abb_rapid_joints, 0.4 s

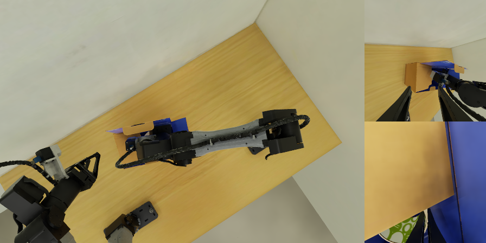R joints 67 107 79 -38 21 -2, 227 65 112, 48 21 -85, 81 -47 34, 7. L joints 10 63 67 -69 43 0, 241 238 267, 43 -61 -66, -16 -77 61, 51. Camera 128 7 949, 10 -6 -99, -53 -85 0
T_ROB_R: MoveAbsJ [66.7,106.6,78.5,-37.7,20.8,-2.3], vmax, fine, tool0;
T_ROB_R: g_MoveTo 7.2;
T_ROB_L: MoveAbsJ [10.0,63.0,67.4,-68.9,42.5,-0.2], vmax, fine, tool0;
T_ROB_L: g_MoveTo 51.0;

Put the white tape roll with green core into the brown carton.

T_ROB_R: MoveAbsJ [66.6,109.4,76.2,-32.7,19.2,-2.2], vmax, fine, tool0;
T_ROB_R: g_MoveTo 0.0;
T_ROB_L: g_MoveTo 50.4;
